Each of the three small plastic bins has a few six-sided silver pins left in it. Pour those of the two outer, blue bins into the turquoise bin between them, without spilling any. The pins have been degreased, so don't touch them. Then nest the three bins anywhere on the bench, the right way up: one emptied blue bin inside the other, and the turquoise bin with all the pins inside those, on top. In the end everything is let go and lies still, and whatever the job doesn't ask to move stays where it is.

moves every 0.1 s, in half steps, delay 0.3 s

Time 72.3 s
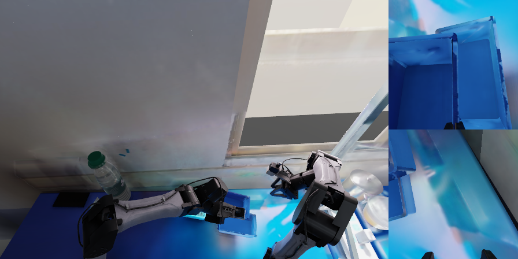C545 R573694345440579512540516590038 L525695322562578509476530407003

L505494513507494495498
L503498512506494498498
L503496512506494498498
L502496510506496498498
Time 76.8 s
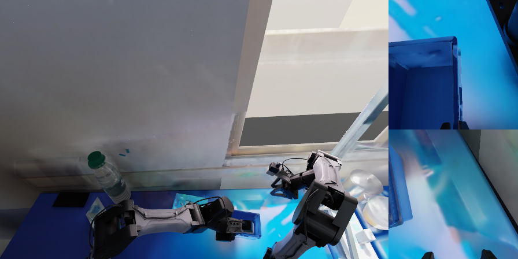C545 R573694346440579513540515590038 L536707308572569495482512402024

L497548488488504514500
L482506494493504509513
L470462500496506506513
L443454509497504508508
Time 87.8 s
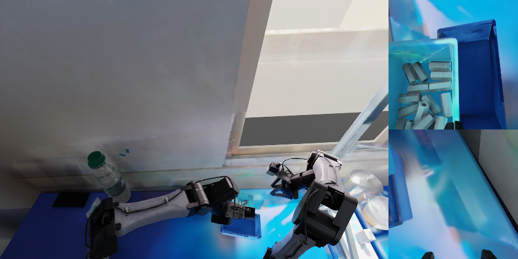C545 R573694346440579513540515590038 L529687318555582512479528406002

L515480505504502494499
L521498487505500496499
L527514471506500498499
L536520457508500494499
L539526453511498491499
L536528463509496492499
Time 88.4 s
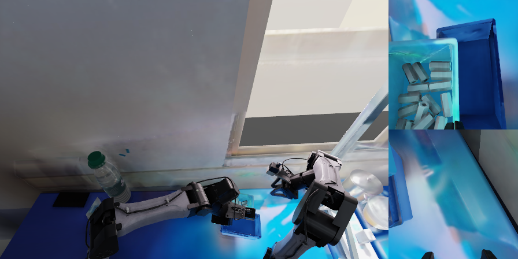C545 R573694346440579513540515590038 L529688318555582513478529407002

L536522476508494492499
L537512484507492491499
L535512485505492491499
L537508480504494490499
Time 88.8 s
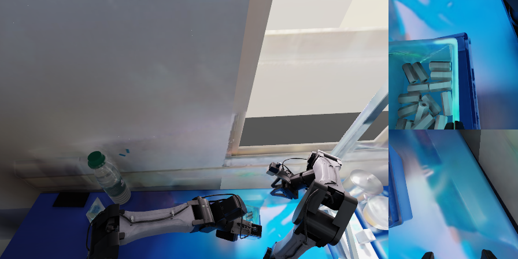C545 R573694346440579513540515590038 L533693308555582513476531408002

L542504476504496490499
L532490482499498483499
L520480485494500475499
L513482501488498472499
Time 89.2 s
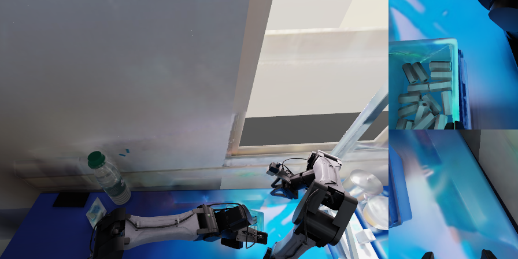C545 R573694346440579513540515590038 L537695303557581515478533408002

L507482510483498470499
L513468510479500472499
L511474511475500478499
L512480508473502488499
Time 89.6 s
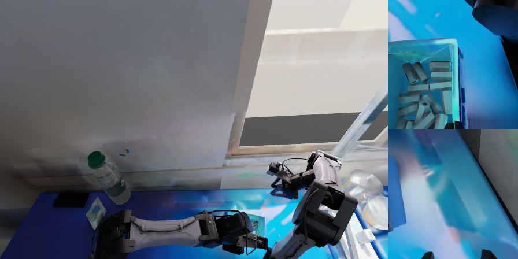C545 R573694346440579513540515590038 L538701302559579514480532407002

L511486506469502494498
L513488505470502495499
L513492505470504500498
L512490502478504499524
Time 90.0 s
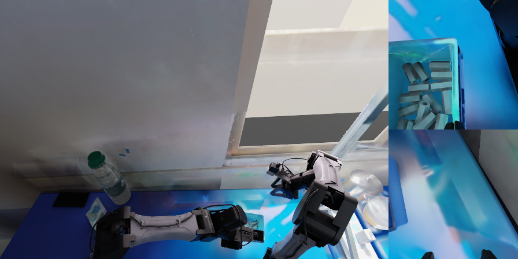C545 R573694346440579513540515590038 L538701304563577505483521404002

L510488498486504497524
L507492495490502498517
L501502493490502502500
L499504494492502501500
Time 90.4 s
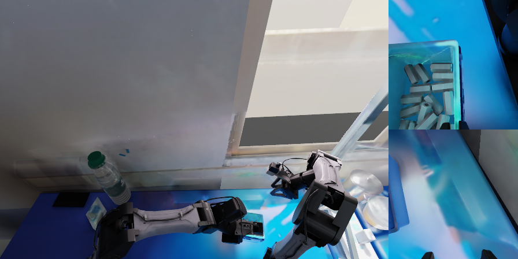C545 R573694346440579513540515590038 L540700305564577498483512402024

L499504494492502501500
L481480491491500508513
L462456488490500513513
L447428488493500514508
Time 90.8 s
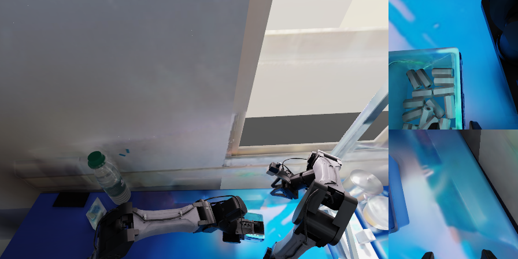C545 R573694346440579513540515590038 L540700305565576498483512402025

L436404488494500511500
L427396492497500508500
L423402498497500508500
L445432504499498503500
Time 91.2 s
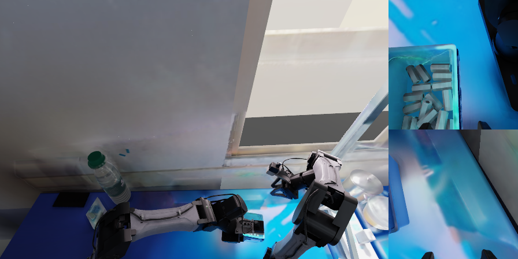C545 R573694346440579513540515590038 L537694304562579497482510402038

L472456505499500498500
L486480502
L487488499
L487488499
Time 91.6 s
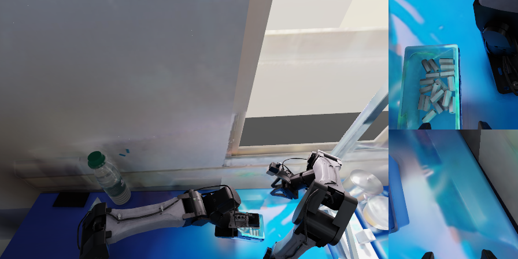C545 R573694346440579513540515590038 L531681305564577498484511402038

L487488499
L487488501
L487488499
L487488499
L488488498
L488488498
L488488498
L488488498
L488488498
L488490498
L491490495
L493490494
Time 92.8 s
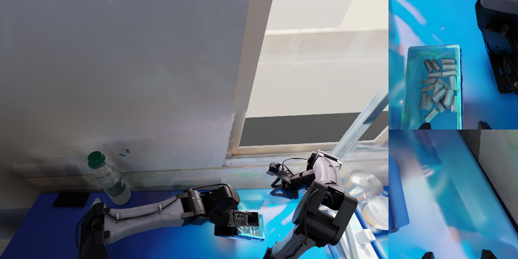C545 R573694346440579513540515590038 L531681305564577498484511402038

L496492495
L498494494
L498494496
L498494496
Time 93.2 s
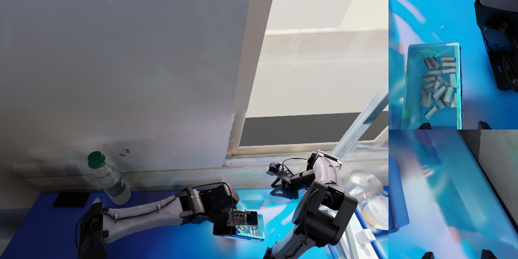C545 R573694346440579513540515590038 L530681305563577498484511402038

L498494496
L498494496
L498494496
L498494496
L499494498
L499496498
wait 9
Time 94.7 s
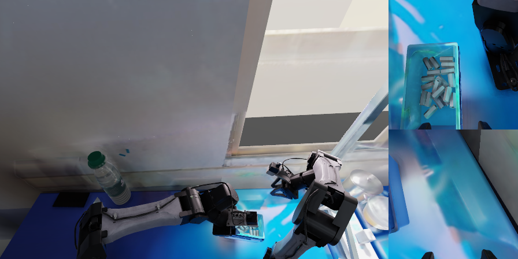C545 R573694346440579513540515590038 L530680305563577497483510402038

hold
hold
hold
hold
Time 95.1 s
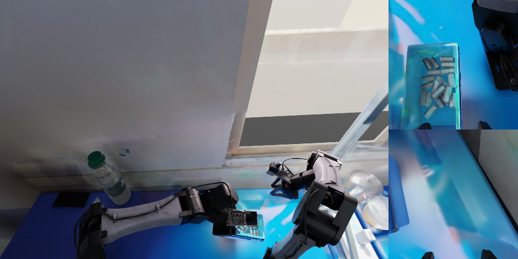C545 R573694346440579513540515590038 L530680305564577497483510402038

hold
hold
hold
hold
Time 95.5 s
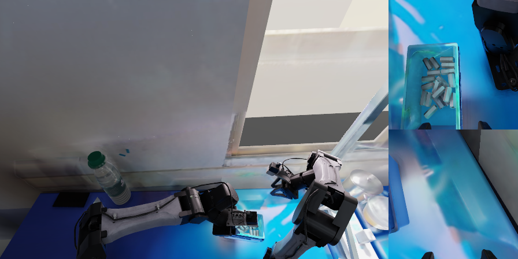C545 R573694346440579513540515590038 L530680305564577497483510402038

hold
hold
hold
hold
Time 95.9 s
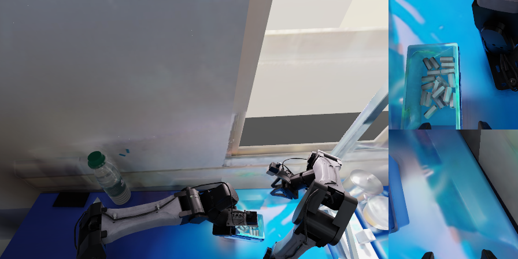C545 R573694346440579513540515590038 L530680305564577497483510402038

done
